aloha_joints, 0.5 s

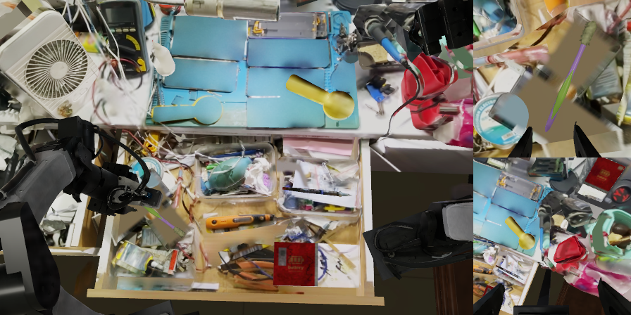R joints -14 77 98 -85 -7 -11, 273 -355 299, 47 1 -88, 0 -100 -2, 92. L joints -8 109 61 -49 16 116, 277 225 -12, -15 -25 -96, -84 54 -1, 39. Camera -1 2 863, 31 -1 -95, -32 -94 -9
[-0.143, 1.899, 1.059, -0.860, 0.280, 2.027, 0.42, -0.244, 1.348, 1.714, -1.476, -0.117, -0.197, 1.00]

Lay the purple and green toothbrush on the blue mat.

[-0.168, 1.975, 0.985, -0.722, 0.320, 1.998, 0.41, -0.244, 1.349, 1.714, -1.476, -0.117, -0.197, 1.00]
